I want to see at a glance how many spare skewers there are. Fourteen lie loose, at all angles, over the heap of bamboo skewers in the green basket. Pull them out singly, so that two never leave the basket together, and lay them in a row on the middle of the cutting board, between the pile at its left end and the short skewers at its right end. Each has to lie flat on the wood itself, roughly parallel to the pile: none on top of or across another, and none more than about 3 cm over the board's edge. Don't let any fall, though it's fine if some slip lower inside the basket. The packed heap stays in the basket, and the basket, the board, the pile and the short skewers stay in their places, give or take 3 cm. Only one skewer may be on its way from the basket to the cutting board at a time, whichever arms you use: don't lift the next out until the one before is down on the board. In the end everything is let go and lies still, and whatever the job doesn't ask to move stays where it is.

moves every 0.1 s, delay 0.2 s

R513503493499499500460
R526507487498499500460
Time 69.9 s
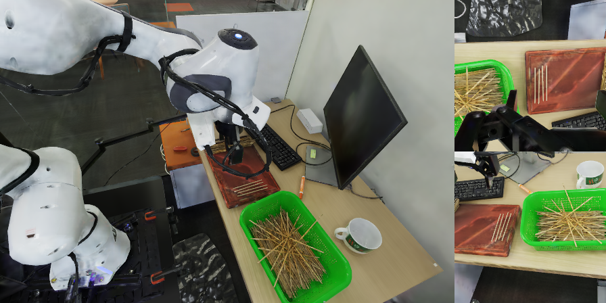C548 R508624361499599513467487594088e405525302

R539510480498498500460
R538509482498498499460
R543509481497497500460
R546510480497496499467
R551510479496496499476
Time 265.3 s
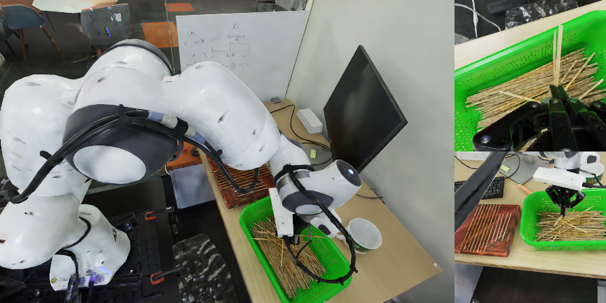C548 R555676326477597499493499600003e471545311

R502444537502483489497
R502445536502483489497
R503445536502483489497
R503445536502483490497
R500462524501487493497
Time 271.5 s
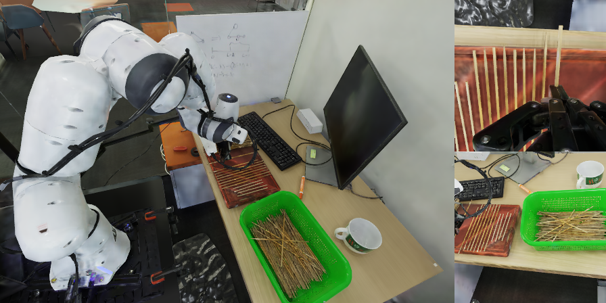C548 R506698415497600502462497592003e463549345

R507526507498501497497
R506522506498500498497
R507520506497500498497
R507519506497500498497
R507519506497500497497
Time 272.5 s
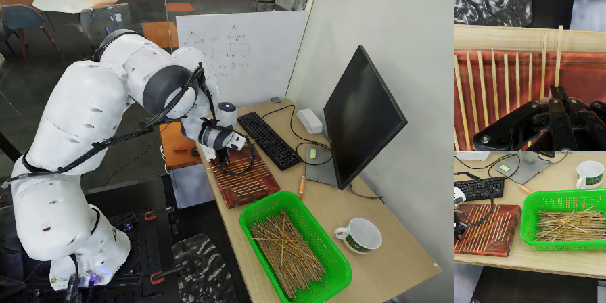C548 R506708416497600502462497592003e467556350

R507509503497500498497
R506509502497500498497
R505508502497500498497
R503506501
R502503501
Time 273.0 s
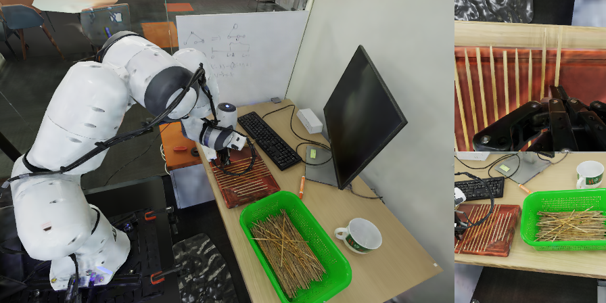C548 R507709417498600502462498593003e467557351

hold
R500498498
R500498497
R499498497
R499498498
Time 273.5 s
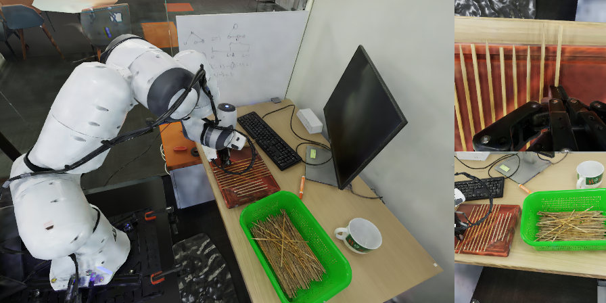C548 R508711418500600500462500593003e467559353

R499498499
R499498499
R499498499
R499498499
R499498499
R499498499
R499498499
R499498499
R499498499
R498498499
R498499499
R498499499
R498500499
R498500499
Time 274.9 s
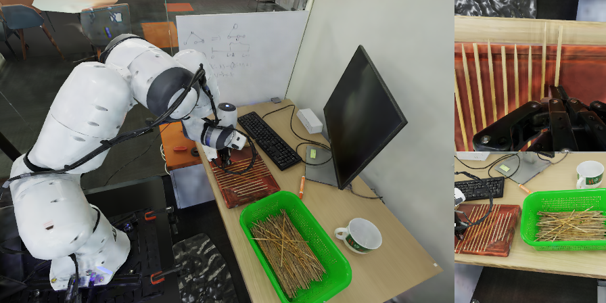C548 R508710417500600500462500593003e467559353

hold
hold
hold
hold
hold
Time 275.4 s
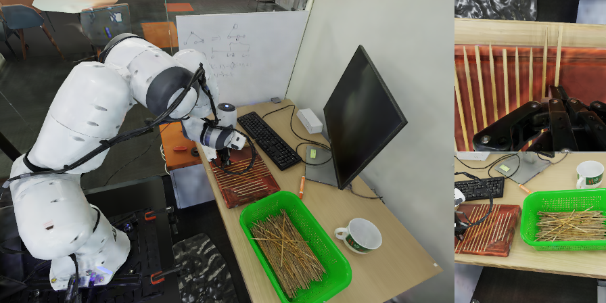C548 R508710417500600499462500593003e467559352

R500500500501500500514
R501500500501500500506
R501500500501500500505
hold
hold
hold
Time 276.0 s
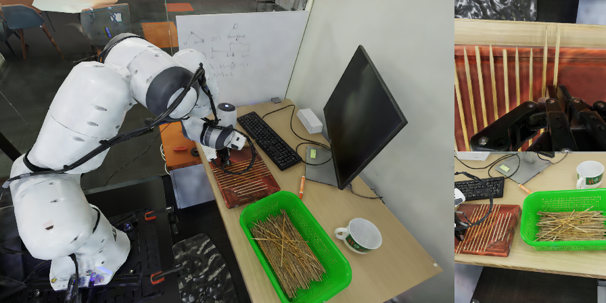C548 R507710417499600499462500593009e467559352

hold
hold
hold
hold
hold
hold
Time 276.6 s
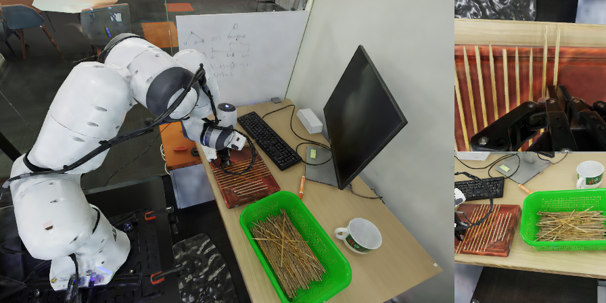C548 R508710417499600500463500593009e467558352

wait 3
R502478498499502500500
R503455495499505499500
R509450484499509498516
R512452471498512498516
R514461461497515498513
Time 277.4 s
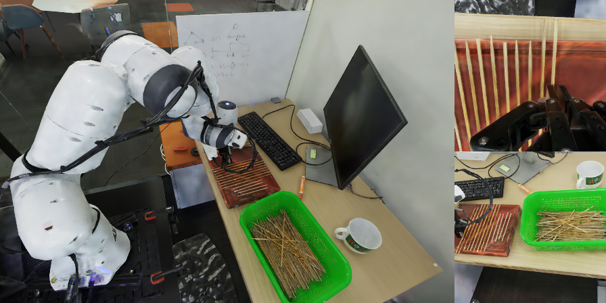C548 R510705417501600501463499593010e466556350

R509476466497513499500
R511484464497514499500
R512487464497515498500
R517487461497516498500
R513489470498513498500
